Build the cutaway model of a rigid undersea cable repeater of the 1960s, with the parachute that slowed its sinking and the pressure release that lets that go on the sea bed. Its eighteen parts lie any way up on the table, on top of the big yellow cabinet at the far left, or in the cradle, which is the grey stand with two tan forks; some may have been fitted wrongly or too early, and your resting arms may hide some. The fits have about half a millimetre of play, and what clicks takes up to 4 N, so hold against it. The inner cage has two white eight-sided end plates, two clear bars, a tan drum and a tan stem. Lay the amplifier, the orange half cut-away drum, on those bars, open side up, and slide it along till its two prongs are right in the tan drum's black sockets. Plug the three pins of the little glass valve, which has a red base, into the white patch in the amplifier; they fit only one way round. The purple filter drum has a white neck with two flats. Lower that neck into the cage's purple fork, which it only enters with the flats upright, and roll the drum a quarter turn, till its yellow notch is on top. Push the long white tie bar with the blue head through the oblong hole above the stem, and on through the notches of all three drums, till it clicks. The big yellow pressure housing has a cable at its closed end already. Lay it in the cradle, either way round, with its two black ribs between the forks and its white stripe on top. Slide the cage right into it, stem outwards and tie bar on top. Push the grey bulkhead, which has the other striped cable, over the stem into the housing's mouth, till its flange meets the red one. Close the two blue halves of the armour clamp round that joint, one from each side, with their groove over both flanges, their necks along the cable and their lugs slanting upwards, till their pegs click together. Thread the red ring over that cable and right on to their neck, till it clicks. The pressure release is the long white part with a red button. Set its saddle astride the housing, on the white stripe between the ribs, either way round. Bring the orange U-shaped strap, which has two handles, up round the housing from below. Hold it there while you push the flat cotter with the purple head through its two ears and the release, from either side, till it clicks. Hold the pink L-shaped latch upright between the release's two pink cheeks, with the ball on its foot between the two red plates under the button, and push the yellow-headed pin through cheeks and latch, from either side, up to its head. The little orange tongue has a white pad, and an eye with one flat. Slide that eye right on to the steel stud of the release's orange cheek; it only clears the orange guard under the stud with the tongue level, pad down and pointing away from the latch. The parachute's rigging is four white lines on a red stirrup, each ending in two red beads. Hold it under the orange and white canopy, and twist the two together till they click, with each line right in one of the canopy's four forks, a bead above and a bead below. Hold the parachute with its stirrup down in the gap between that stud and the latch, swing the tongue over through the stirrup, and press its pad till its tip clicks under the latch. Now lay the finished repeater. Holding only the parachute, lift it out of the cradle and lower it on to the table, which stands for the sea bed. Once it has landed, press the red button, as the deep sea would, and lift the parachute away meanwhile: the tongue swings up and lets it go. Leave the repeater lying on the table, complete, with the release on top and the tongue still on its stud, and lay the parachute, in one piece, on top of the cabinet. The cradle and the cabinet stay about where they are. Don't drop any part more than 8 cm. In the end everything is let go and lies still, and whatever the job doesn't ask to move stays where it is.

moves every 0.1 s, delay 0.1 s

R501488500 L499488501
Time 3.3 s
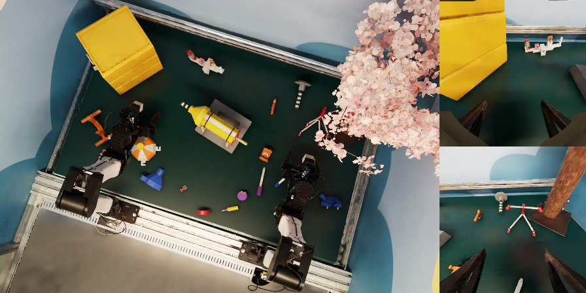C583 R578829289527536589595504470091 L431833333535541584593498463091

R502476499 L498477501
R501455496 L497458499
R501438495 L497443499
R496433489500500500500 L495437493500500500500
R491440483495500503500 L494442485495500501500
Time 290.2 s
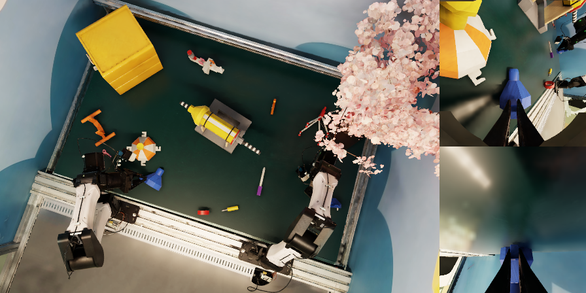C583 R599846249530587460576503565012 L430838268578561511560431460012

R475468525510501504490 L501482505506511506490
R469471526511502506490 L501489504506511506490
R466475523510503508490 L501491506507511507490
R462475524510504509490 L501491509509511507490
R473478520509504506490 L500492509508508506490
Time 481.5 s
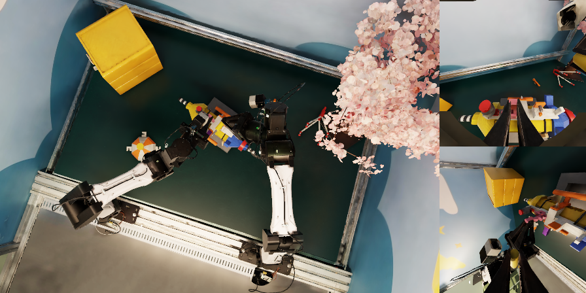C583 R503776311421549536539586469013 L492794318557527578580503440012

R510522528499496501490
R510523527499496501490
R510529524499497501490
R509533521499497501490
R507532516500497502490
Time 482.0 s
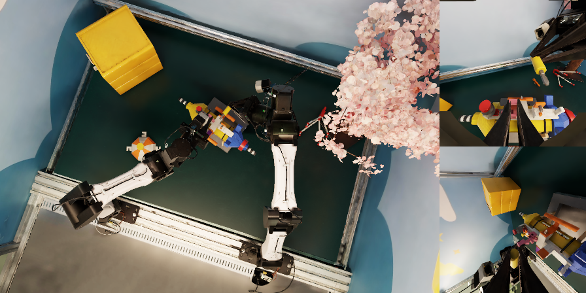C583 R509785324421550536540586468013 L492794318557527578580503440012

R505531516501496502490
R503532515503496502490
R495531513502496502490
R488529511502496502490
R487521506501496502490
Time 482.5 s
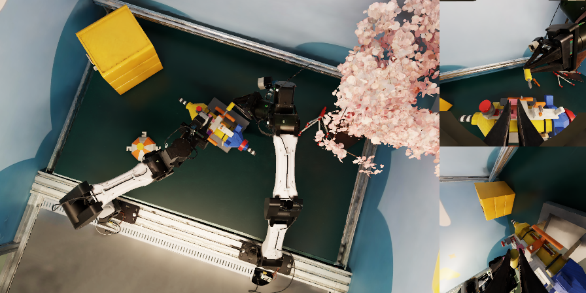C583 R512796330421550536540586469013 L492794318557527578580503440012

R484518505500497502490
R480517504499497502490
R478518503498497502490
R481519502497497502490
R484519501496498501490
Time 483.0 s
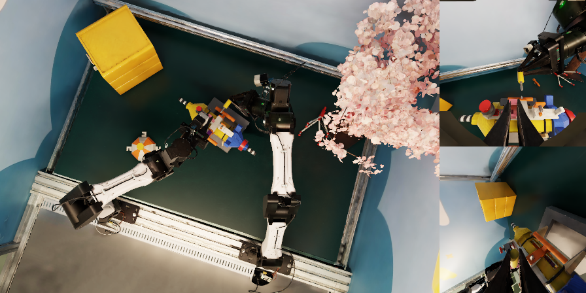C583 R509798333420548536540587472013 L492794318557527578580503440012

R486518501496499501490
R486517501497499501490
R484517501497499501490
R484519501497499501490
R486518501497499500490
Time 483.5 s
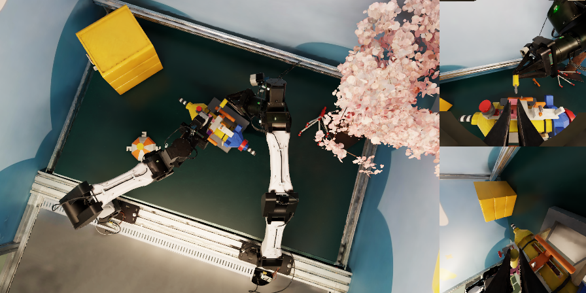C583 R506801334420547536539588473013 L492794318557527578580503440012

R489517500496499500490
R491516500496499500490
R493514499497499500490
R493512499
R493510499
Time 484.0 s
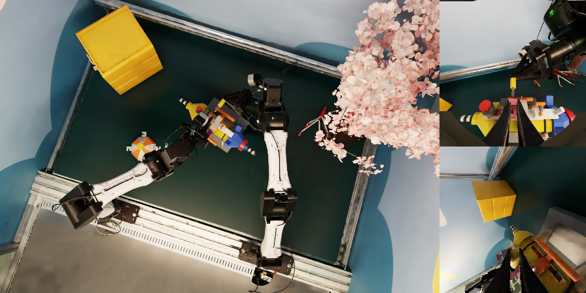C583 R504802335419548535539587472013 L492794318557527578580503440012

R493510498
R493510498
R495510498
R498508499
R500504500
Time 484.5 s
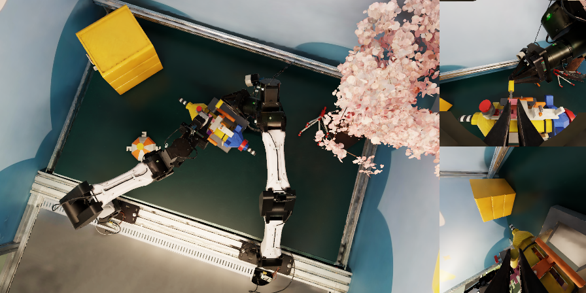C583 R502804334419548534540587471013 L492794318557527578580503440012

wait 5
L498500502
L495500504
L494500506
L495500505
L495500503
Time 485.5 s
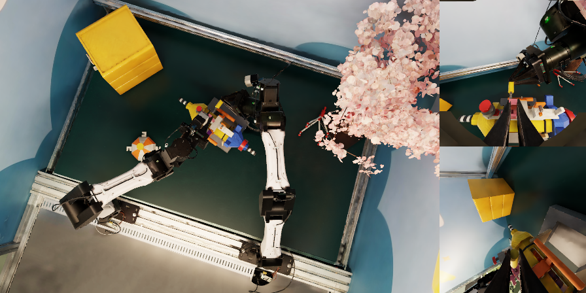C583 R502805334419548534540587471013 L492794318557527578580502440012

L496500503
L496500503
L495500503
L495500503
L496500502
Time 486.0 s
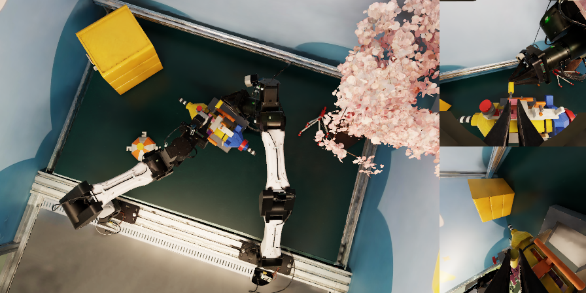C583 R502805334419548534540587471013 L492794318558527577580502440012

L497500501
L497500500
L497500500
L498500500
L498500500
L498500499
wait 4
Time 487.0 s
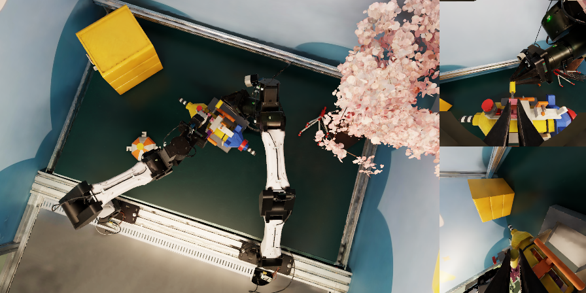C583 R502805334419548534540587471013 L491794319558527577580502440012

L497498501
L495498503
L495497503
L496498503
L497499502
L498501501
